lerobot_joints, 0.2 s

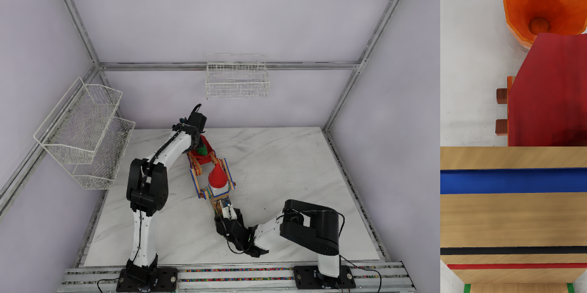R joints 70 114 40 33 40 30, 241 37 13, 80 31 -51, 36 -93 -1, 63. L joints -19 123 108 -49 -21 -36, 509 191 132, 50 21 -84, 36 -93 -1, 3. Camera -127 62 878, 65 -1 -76, -2 -100 0
{"right_j1.pos": 69.8, "right_j2.pos": 113.5, "right_j3.pos": 39.8, "right_j4.pos": 32.5, "right_j5.pos": 40.0, "right_j6.pos": 29.7, "right_grip.pos": 67, "left_j1.pos": -19.1, "left_j2.pos": 122.7, "left_j3.pos": 107.6, "left_j4.pos": -49.1, "left_j5.pos": -21.5, "left_j6.pos": -35.8, "left_grip.pos": 3}

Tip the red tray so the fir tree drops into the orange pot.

{"right_j1.pos": 68.9, "right_j2.pos": 114.7, "right_j3.pos": 41.3, "right_j4.pos": 35.6, "right_j5.pos": 40.8, "right_j6.pos": 28.8, "right_grip.pos": 23, "left_j1.pos": -17.3, "left_j2.pos": 126.7, "left_j3.pos": 117.1, "left_j4.pos": -58.5, "left_j5.pos": -17.4, "left_j6.pos": -36.3, "left_grip.pos": 0}
